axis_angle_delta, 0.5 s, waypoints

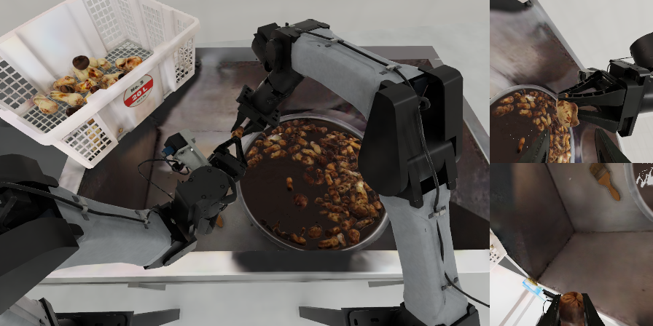R 400 -2 60, -21 57 -80, -37 -80 -47, 19. L 343 15 85, 93 -28 -23, 5 -53 84, 44. Camera 56 -4 552, 47 -2 -88, -2 -100 1

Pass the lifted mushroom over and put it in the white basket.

right position: 0.0 0.0 0.0; gripper: 1.8
left position: 2.4 -0.6 -1.1; rotation: 0.91 0.27 -0.30 1.6; gripper: 4.4
